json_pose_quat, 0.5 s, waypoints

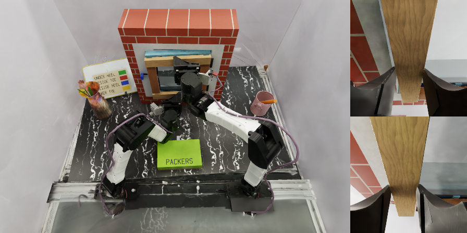R 447 6 373, 100 3 2, 2 0 -100, 39. L 452 8 132, 100 2 1, -1 0 100, 39. Camera -179 -1 964, 52 3 -85, -1 -100 -4
{"right": {"position": [0.447, 0.006, 0.373], "rotation": [0.512, -0.504, 0.487, -0.497], "gripper": 0.039}, "left": {"position": [0.452, 0.008, 0.132], "rotation": [0.498, 0.490, 0.504, 0.507], "gripper": 0.039}}

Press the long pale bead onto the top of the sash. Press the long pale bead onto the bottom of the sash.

{"right": {"position": [0.455, 0.007, 0.371], "rotation": [0.512, -0.504, 0.488, -0.497], "gripper": 0.000}, "left": {"position": [0.452, 0.008, 0.133], "rotation": [0.498, 0.490, 0.504, 0.508], "gripper": 0.000}}
